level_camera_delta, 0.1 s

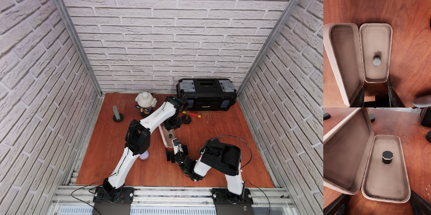R 87 888 383, -34 43 84, 92 0 38, 90. L 73 791 461, -1 100 1, 96 0 29, 36. Camera 900, 1 78 62, 100 -2 0

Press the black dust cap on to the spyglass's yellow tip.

R502500502500503501501 L500500500500500500501
